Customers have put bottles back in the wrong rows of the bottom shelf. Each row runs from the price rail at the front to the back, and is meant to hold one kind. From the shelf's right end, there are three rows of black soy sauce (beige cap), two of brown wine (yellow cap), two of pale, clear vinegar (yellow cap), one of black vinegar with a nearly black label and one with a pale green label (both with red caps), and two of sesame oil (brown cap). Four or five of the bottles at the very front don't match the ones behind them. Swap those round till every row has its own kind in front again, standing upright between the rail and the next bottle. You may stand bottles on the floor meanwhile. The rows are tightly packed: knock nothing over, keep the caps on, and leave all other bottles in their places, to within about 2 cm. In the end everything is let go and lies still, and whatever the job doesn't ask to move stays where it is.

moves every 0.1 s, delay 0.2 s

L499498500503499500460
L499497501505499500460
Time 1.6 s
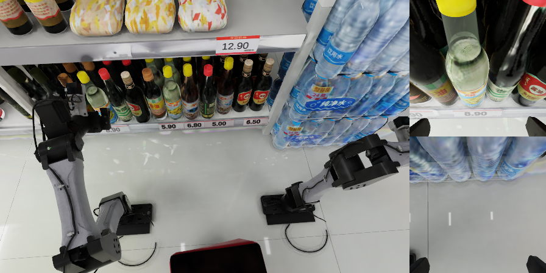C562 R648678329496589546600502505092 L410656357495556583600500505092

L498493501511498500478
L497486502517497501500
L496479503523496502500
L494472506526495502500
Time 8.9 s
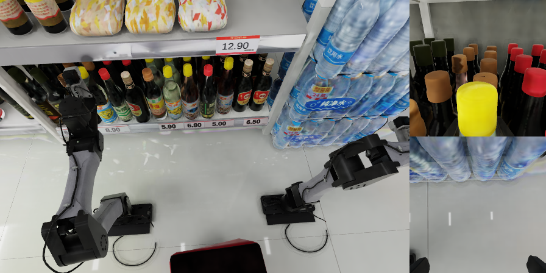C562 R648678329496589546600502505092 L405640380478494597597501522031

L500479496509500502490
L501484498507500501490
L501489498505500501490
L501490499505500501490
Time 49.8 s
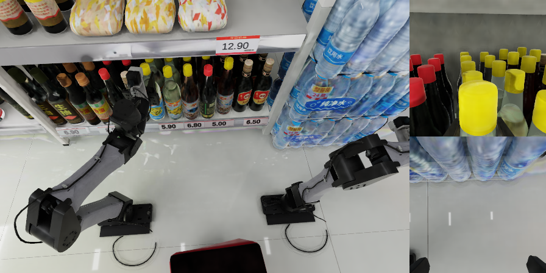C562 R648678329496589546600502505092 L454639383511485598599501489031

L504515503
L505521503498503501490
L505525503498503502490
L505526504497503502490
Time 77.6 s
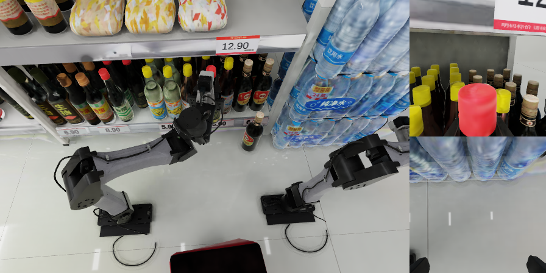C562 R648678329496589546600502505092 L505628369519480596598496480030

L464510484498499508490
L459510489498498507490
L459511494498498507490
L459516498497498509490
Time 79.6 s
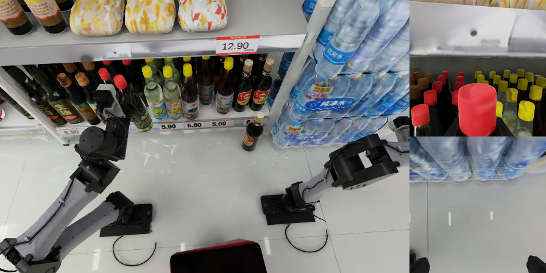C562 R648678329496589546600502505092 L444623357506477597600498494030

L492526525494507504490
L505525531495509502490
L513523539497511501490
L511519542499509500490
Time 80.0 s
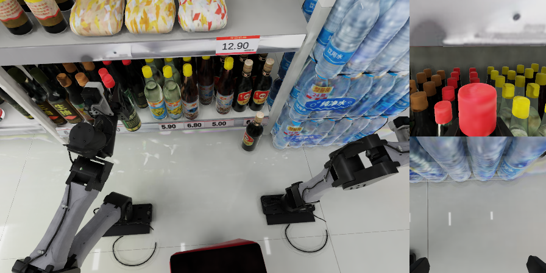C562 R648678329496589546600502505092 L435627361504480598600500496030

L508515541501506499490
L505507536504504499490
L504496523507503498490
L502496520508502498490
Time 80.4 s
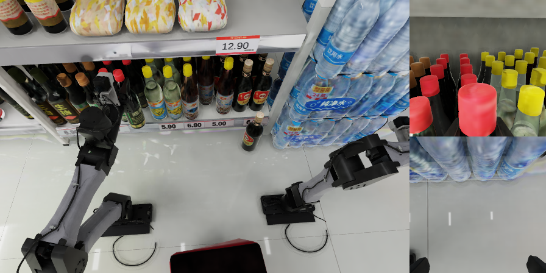C562 R648678329496589546600502505092 L437636374511489599599501489030

L500497517508501498490
L499497515508501499490
L499505510506501499490
L499509505505500499490
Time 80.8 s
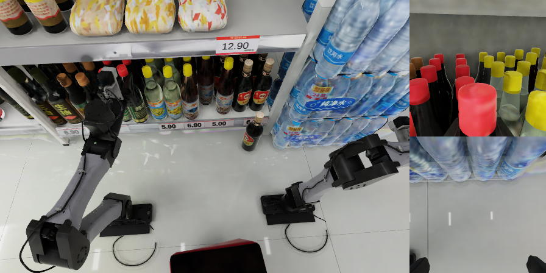C562 R648678329496589546600502505092 L438637380513488598599500487030

L499511503504500499490
L499510503503500499490
L500508503504500500490
L500508503504500500490
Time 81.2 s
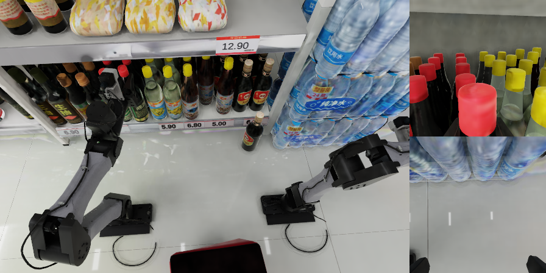C562 R648678329496589546600502505092 L438640381513486598599500487030

L500510503503500500490
L500514503
L500515503
L500512504
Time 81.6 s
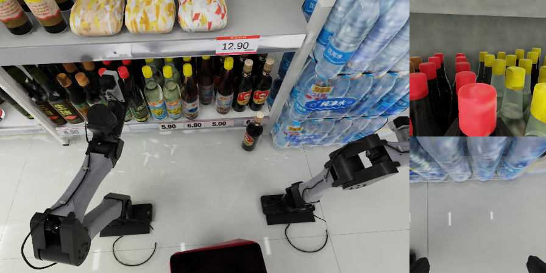C562 R648678329496589546600502505092 L438640381513484598599500487030

L500509504
L500507504
L500507504
L500507504
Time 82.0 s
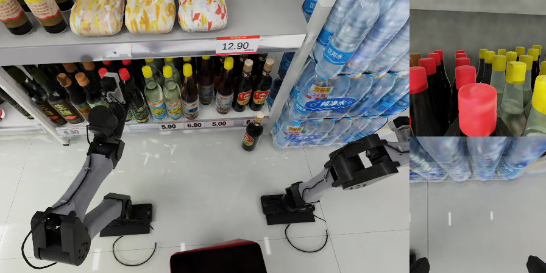C562 R648678329496589546600502505092 L438642381513484598599500487030

L500505503
L500504502
L499504501
L499504501
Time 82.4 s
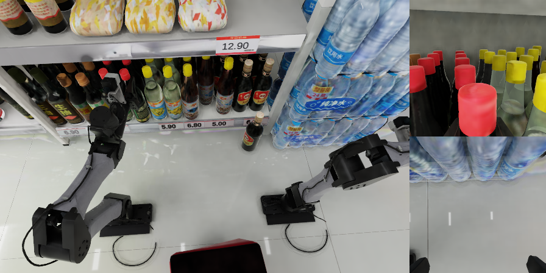C562 R648678329496589546600502505092 L438643381513483598599500487030

L499504501
L499504501
L499504501
L499504501
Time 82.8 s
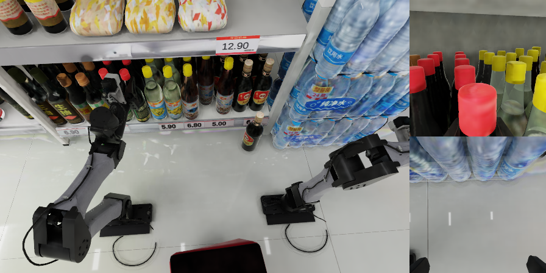C562 R648678329496589546600502505092 L438643381513482597599500487030

L499504501
L499503501
L500503501
L500503501
L500503501499500500521
L500503501499500500521
L500503501499500500519
L500518504492500501500
L501525506489500501500
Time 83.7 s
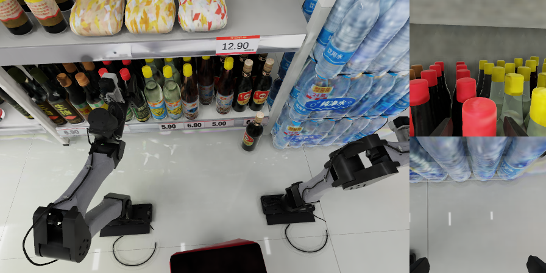C562 R648678329496589546600502505092 L438638380513474596599500486050

L501526506488500501500
L501526506488500501500
L501525506489500502500
L501521496490500501500
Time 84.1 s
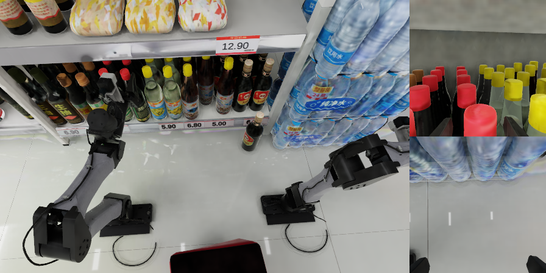C562 R648678329496589546600502505092 L437637380513473595599500487050

L502516485492500501500
L503510470494500501500
L504510461495500501500
L503518473493499501500
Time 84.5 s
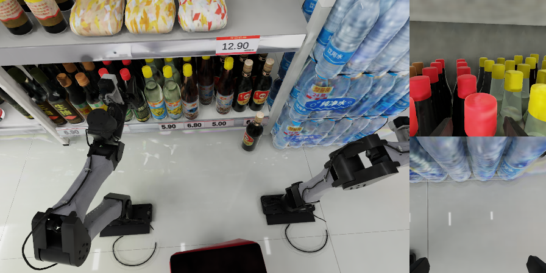C562 R648678329496589546600502505092 L437638378513477596599500486050

L514524485491497502500
L527529494489496503500
L531530496489496503500
L528527500491492504500
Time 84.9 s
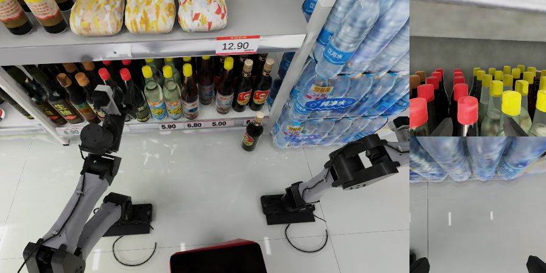C562 R648678329496589546600502505092 L442634366516472595599498483050

L526524506492489504500
L532521508494489504500
L520513508496490504500
L518501505500490502500
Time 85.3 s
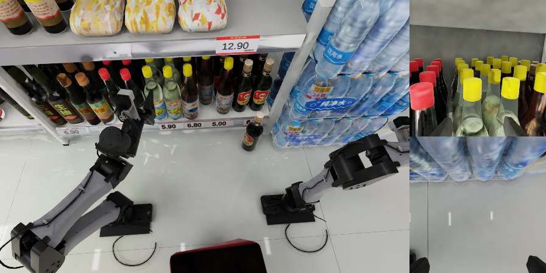C562 R648678329496589546600502505092 L456639365518479596598498481050

L521490502503490499500
L534488501503492498500
L524492501502493499500
L522496501501493500500
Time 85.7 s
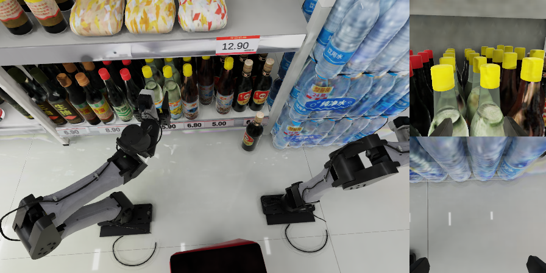C562 R648678329496589546600502505092 L466642367514483598599500486050

L524493501502493499500
L538495501502494500500
L528499501501495501500
L526500501500494501500
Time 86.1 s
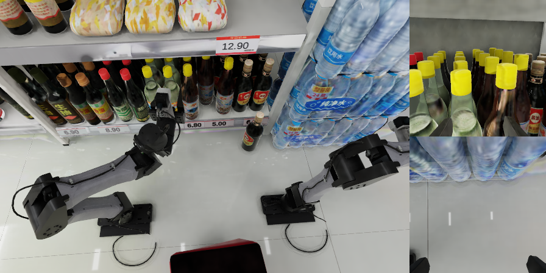C562 R648678329496589546600502505092 L477641367511482598599500489050

L528497501500494500500
L540498501500495500500
L531503500499496502500
L530506500499496503500
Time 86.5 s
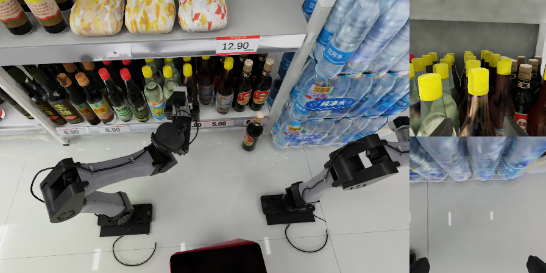C562 R648678329496589546600502505092 L488640368508481598600499492050

L533504501499495503500
L543504501499496503500
L534507500499497504500
L530509500499497504500
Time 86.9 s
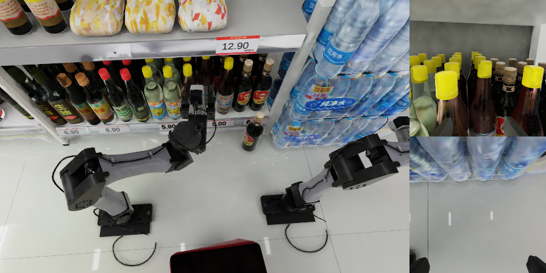C562 R648678329496589546600502505092 L498639369505480598600497495050

L528507500499496504500
L532507500499497504500
L530510499498498505500
L524512499498498505500
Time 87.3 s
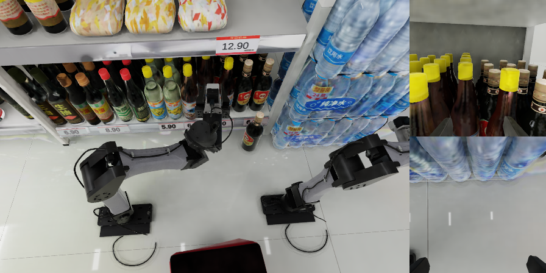C562 R648678329496589546600502505092 L508638370502479598600496497050

L520511499498498505500
L519512499498499506500
L519513499498499506500
L519513499498499506500
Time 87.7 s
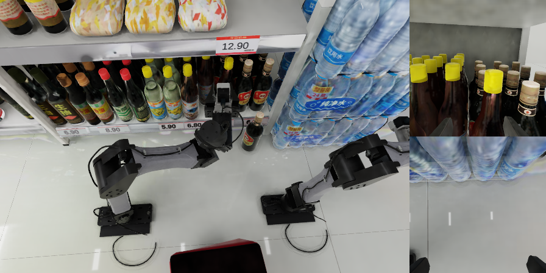C562 R648678329496589546600502505092 L514638370501479598600496498050

L519514499498499506500
L519514498497500507500
L517514498497500507500
L514514498497500507500
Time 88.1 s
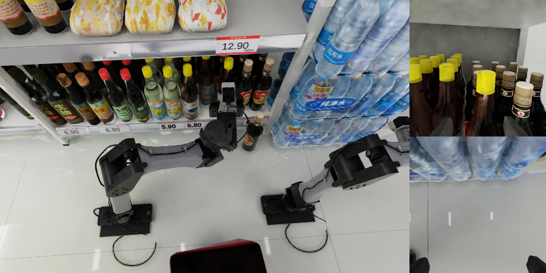C562 R648678329496589546600502505092 L517637370500479598600495499050

L513516499497500508500
L512518499497500508500
L513518499497500508500
L513518499497500508500
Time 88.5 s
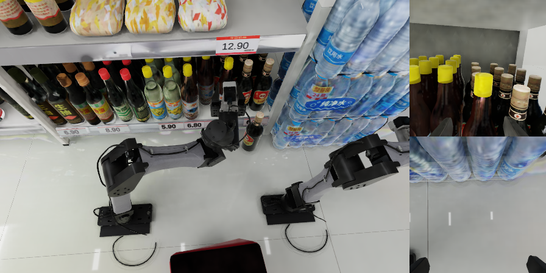C562 R648678329496589546600502505092 L517636370499479598600494499050

L511516499498500508500
L506510500498500506500
L502504501499500503500
hold
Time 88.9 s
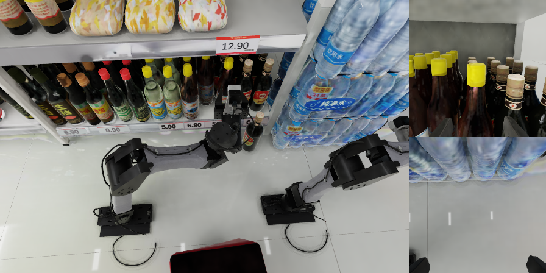C562 R648678329496589546600502505092 L520640370501481598600499499050

hold
hold
hold
L499498500
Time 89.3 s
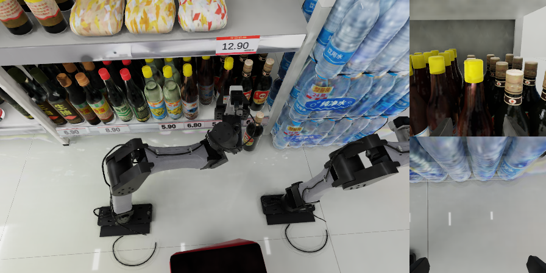C562 R648678329496589546600502505092 L521641370501482598600502499050

L499498500
L499498500
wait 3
L499499509
L498499518
L499500530
L500503538
L504506531
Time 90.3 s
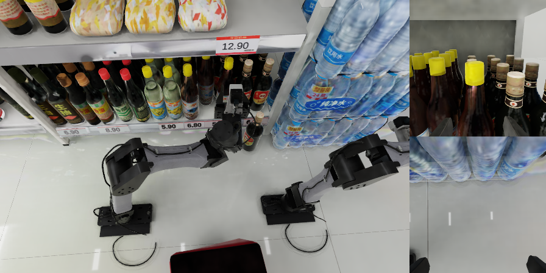C562 R648678329496589546600502505092 L520640372500482598600500500050

L508510526500504503500
L509510522500504503500
L508508522500504502500
L505507520500503501500
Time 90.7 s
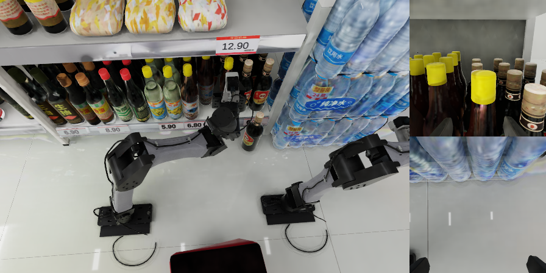C562 R648678329496589546600502505092 L518640381498481598600500502050

L505507517500503501500
L506507514500503500500
L506507514500503500500
L505507514500503501500
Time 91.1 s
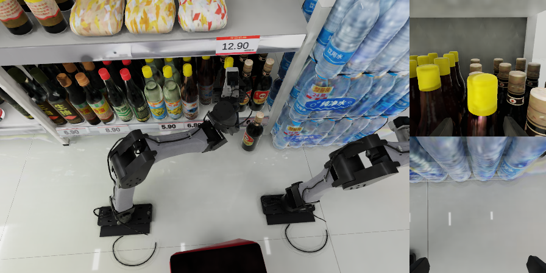C562 R648678329496589546600502505092 L518640386498482598600501502050

L504507515
L504507514
L504506511
L505506508
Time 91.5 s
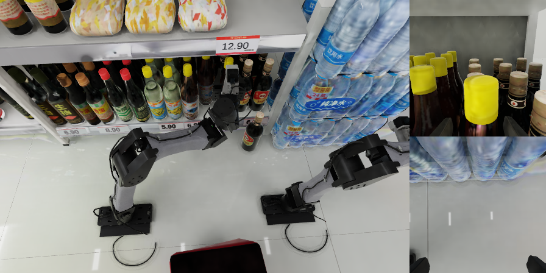C562 R648678329496589546600502505092 L518641389499482598600501501050

L505505506
L505505505
L504506505
L504506505
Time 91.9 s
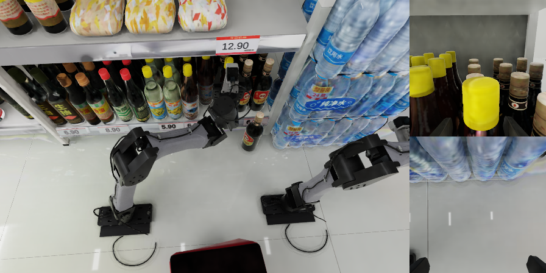C562 R648678329496589546600502505092 L519641390499482598600502501050

L503505505
L501502503
hold
hold
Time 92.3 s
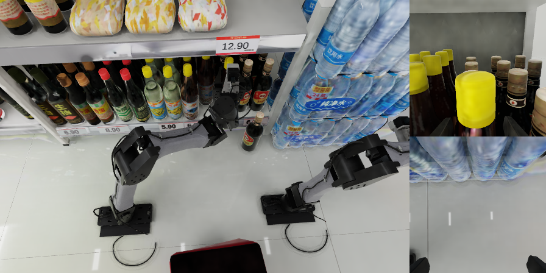C562 R648678329496589546600502505092 L520643391501482598600502500050

hold
hold
L499499500500500499460
L498499500500500499460
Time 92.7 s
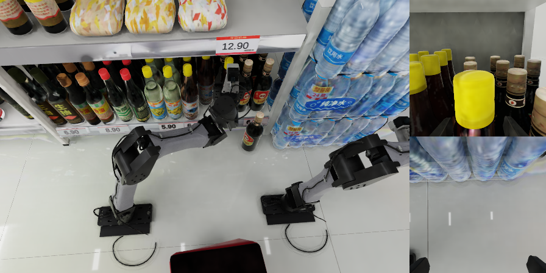C562 R648678329496589546600502505092 L520643391502482598600502499050

L499499499500500499467
L499499499500500500467
L499499499500500500467
hold
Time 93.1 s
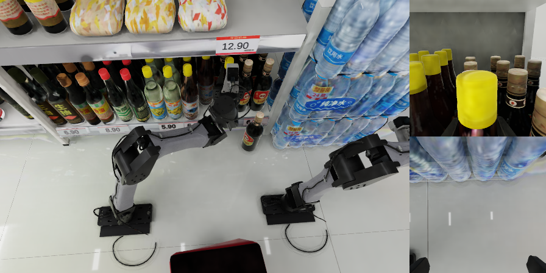C562 R648678329496589546600502505092 L520643391501482598600502499034

L499494499
L500489499
L501480499
L502471499
L500472498
L498473497503500497490
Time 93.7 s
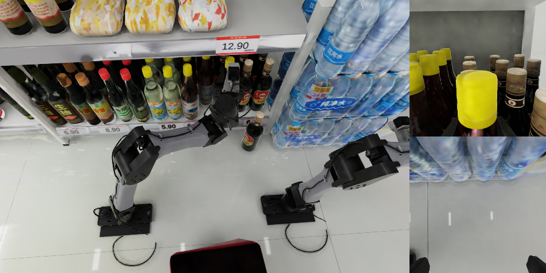C562 R648678329496589546600502505092 L520643392502484599600503499034

L496473496504500495490
L496473496505500494490
L496473496505500494490
L496473496505500494490
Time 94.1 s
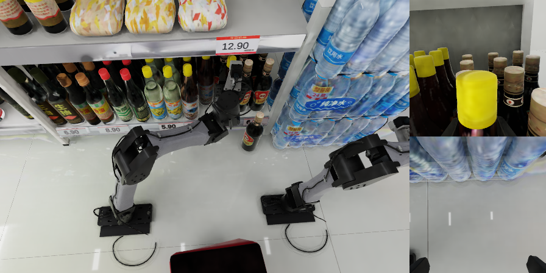C562 R648678329496589546600502505092 L521643392502486599600507499034

L496473495505500494490
L495474495505500493490
L495474495505500493490
L495475496505500493490
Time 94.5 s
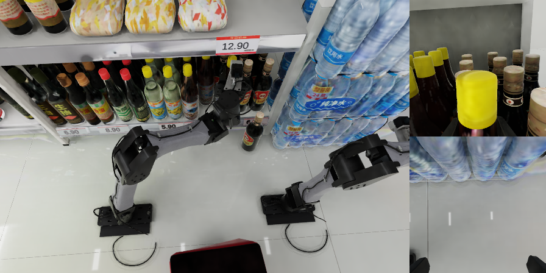C562 R648678329496589546600502505092 L521642393502487599600508499034

L495476496505500493490
L495480496505500493490
L495483496504500494490
L495486497503500495490
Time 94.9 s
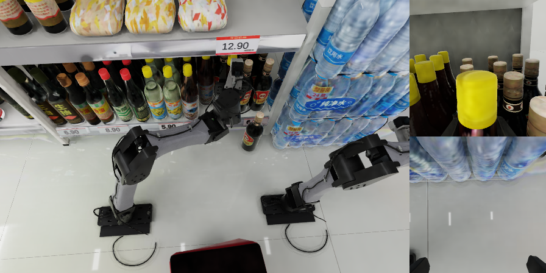C562 R648678329496589546600502505092 L521640392502485599600507499034

L496489497502500496490
L496490498502500497490
L497492498501500497490
L497493498
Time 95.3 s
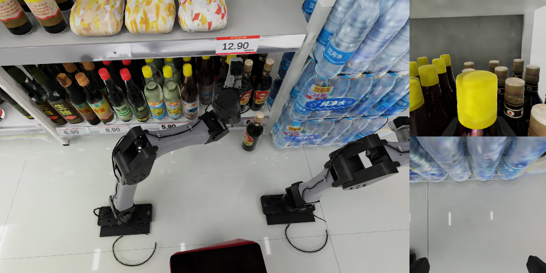C562 R648678329496589546600502505092 L521638392501483599600504499034

L498494498
L498494498
L497494499
L497494499
L498495499
L499497499
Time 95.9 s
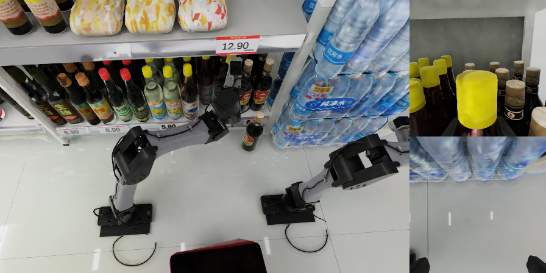C562 R648678329496589546600502505092 L520638392501483598600503500034

hold
L501504501
L501505501
L502505501
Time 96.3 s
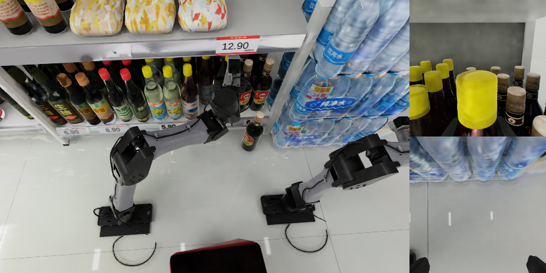C562 R648678329496589546600502505092 L520635392501482598600501499034

L502505501
L502505501
L501504501
L501505501
L501504501
L502502492500501502490
L503499482500503501490
L503496469500506501490
L503493456500509501490
L502493460500508501490
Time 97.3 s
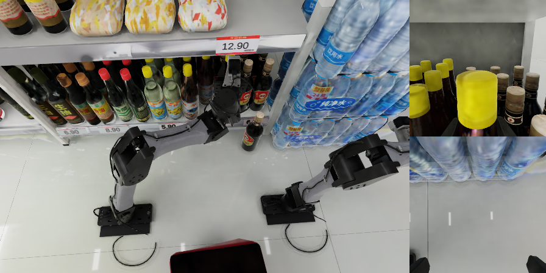C562 R648678329496589546600502506092 L520635390501482598600501499034

L502493461500508501490
L502498463499508502490
L502507470499507504490
L496510468498507505490
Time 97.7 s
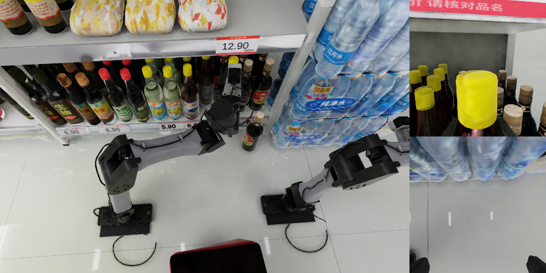C562 R648678329496589546600502506092 L521629377510480598599498489034

L489510467498508505490
L487511471498507505490
L478510484499505504490
L471512496499503503490
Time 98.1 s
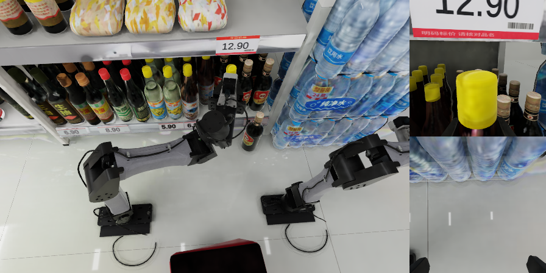C562 R648678329496589546600502506092 L518627366517481597598499483034

L469519502499502505490
L478524518499501506490
L488527531499500506490
L501530538498501506490
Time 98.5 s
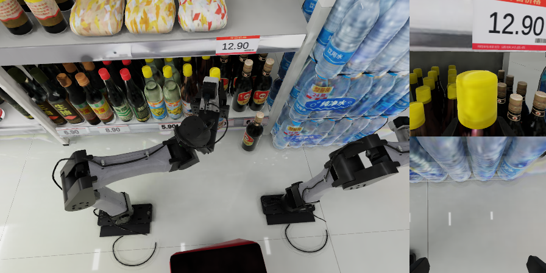C562 R648678329496589546600502506092 L506625363517480597598497482034

L510534538498502507490
L518537539497503507490
L523539541497503507490
L523537540498503506490
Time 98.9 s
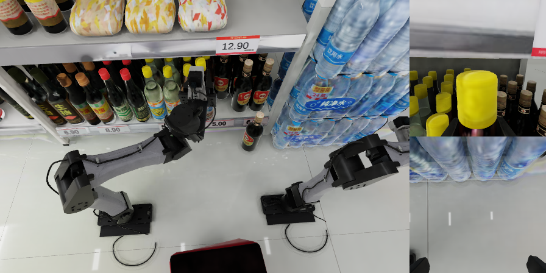C562 R648678329496589546600502506092 L498625372511479597599496488034

L519529535499502503490
L513521528
L509520520
L507520513
